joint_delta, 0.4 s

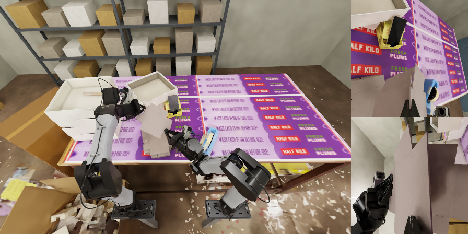R joints 42 90 29 68 -3 99, 313 65 236, 70 70 12, -3 19 -98, 0. L joints 8 87 87 -45 39 -21, 408 183 311, 64 -55 -54, -6 -74 67, 2. Camera -125 6 860, 65 2 -76, 0 -100 -2

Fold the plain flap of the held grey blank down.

R517550513559507509500 L471565685386512543498
